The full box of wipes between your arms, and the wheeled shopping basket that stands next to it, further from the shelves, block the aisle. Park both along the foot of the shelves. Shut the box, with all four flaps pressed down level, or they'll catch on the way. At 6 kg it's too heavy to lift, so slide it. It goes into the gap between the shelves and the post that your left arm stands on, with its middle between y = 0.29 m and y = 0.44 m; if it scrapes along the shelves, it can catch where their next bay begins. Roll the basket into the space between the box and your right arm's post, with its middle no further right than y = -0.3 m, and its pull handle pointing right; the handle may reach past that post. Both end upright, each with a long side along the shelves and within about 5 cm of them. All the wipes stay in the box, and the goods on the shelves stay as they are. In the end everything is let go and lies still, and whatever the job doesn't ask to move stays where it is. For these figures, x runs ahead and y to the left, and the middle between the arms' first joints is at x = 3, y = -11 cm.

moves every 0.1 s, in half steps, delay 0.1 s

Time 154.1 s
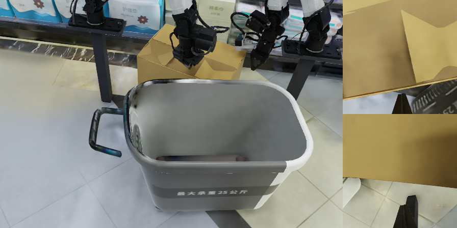C550 R595743515480597487546521586000 L528724494515597520581500441000

R461536534514498514500 L505544443487470506500
R471516523512500510500 L504564461493476505500
R486502512507500505500 L499550480495484505500
R494502503 L504546485496488501500
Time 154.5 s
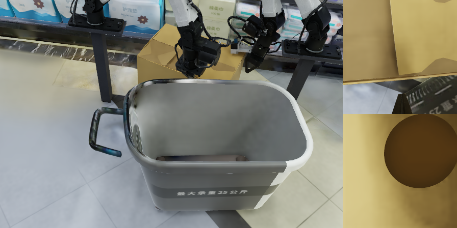C550 R591747519475597493545518588000 L528734488510598520587502450000

L517536481493490495500
L525538478493492493500
L521530479495494493500
L519524481495496493500
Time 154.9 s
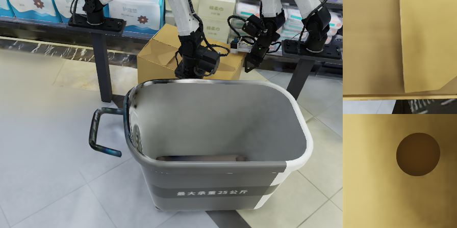C550 R591747519475597494545517588000 L528740488508597521589502454000

L520520483497496492500
L522518484496496490500
L518518487499498492500
L517514489501498492500
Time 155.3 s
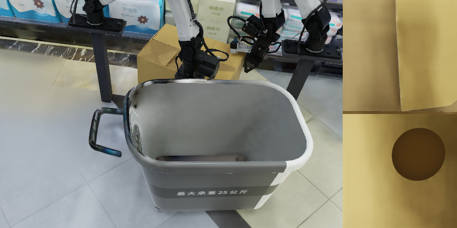C550 R590748519474597494545517588000 L528744487509597520589502454000

L519514491501498492500
L519514491501498492500
L517510491501498492500
L515506492501498492500
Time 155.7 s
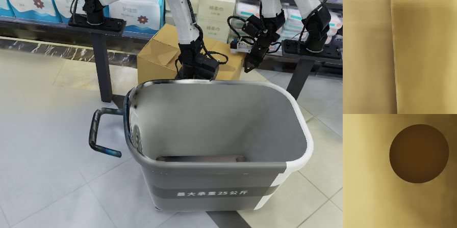C550 R590748519475597494545517588000 L529747487509597521589501455000

L515500492499498492500
L515498490499500494500
L515498490499500494500
L515498490499500494500
L513498492
